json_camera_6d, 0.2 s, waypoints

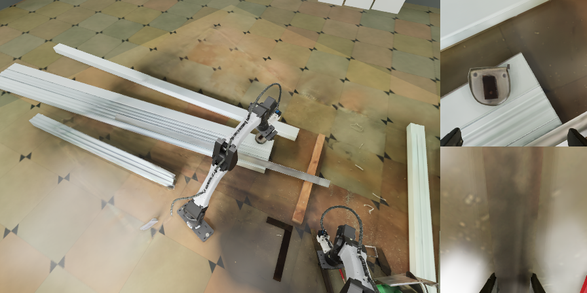R 435 494 967, -2 63 78, 100 -2 5, 29. L 234 -69 1202, 30 35 89, 63 63 -46, 93. Camera 1095, 0 -59 -81
{"right": {"position": [0.435, 0.494, 0.967], "rotation": [-0.046, -0.778, 0.627, 0.999, -0.021, 0.047], "gripper": 0.029}, "left": {"position": [0.234, -0.069, 1.202], "rotation": [0.718, -0.695, 0.033, 0.629, 0.627, -0.460], "gripper": 0.093}}

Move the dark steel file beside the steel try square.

{"right": {"position": [0.437, 0.473, 0.947], "rotation": [-0.046, -0.797, 0.603, 0.999, -0.033, 0.032], "gripper": 0.000}, "left": {"position": [0.235, -0.069, 1.206], "rotation": [0.719, -0.695, 0.033, 0.627, 0.626, -0.464], "gripper": 0.093}}
